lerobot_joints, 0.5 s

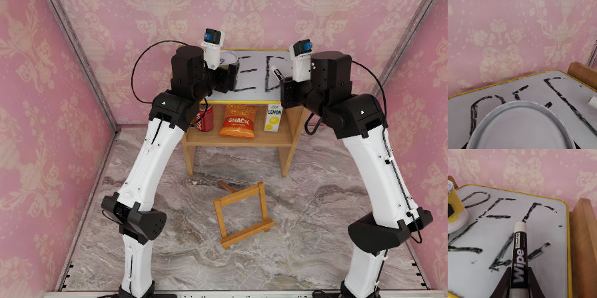R joints 28 108 145 -57 10 3, 448 -103 473, 90 27 -35, 30 -95 2, 18. L joints -25 117 145 -34 2 0, 510 58 493, 89 -45 -10, -46 -89 0, 73. Camera -113 62 882, 63 0 -77, 0 -100 0
{"right_j1.pos": 27.8, "right_j2.pos": 108.3, "right_j3.pos": 145.4, "right_j4.pos": -57.3, "right_j5.pos": 10.5, "right_j6.pos": 2.8, "right_grip.pos": 20, "left_j1.pos": -25.2, "left_j2.pos": 117.1, "left_j3.pos": 145.1, "left_j4.pos": -34.4, "left_j5.pos": 1.7, "left_j6.pos": 0.1, "left_grip.pos": 79}

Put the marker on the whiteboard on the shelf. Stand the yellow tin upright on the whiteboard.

{"right_j1.pos": 26.6, "right_j2.pos": 109.9, "right_j3.pos": 143.2, "right_j4.pos": -51.3, "right_j5.pos": 9.5, "right_j6.pos": 2.3, "right_grip.pos": 4, "left_j1.pos": -25.5, "left_j2.pos": 114.2, "left_j3.pos": 137.0, "left_j4.pos": -24.9, "left_j5.pos": 0.2, "left_j6.pos": -0.1, "left_grip.pos": 59}
